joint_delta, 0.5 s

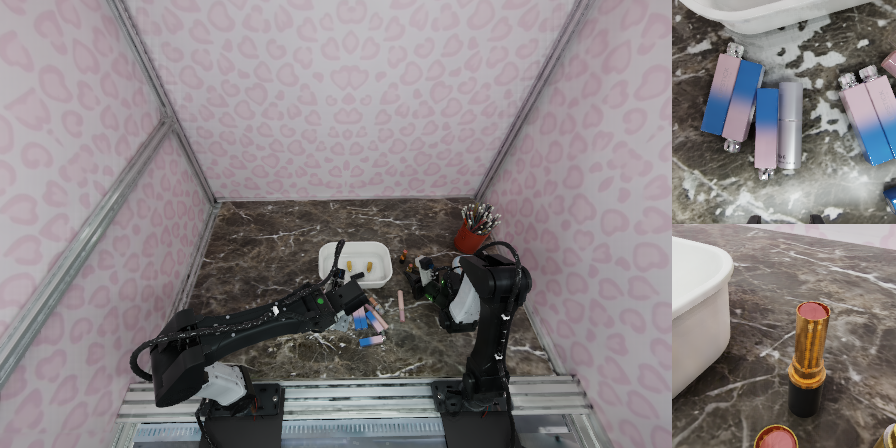R joints 3 122 20 82 -25 -10, 376 -209 15, 81 48 -33, 51 -86 0, 18. L joints -63 82 60 -51 -19 -44, 191 63 122, 40 -9 -91, -25 -97 -2, 22. Camera -113 63 883, 63 -1 -77, -2 -100 1

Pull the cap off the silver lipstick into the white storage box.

R493473479495493497516 L578577486622530585479
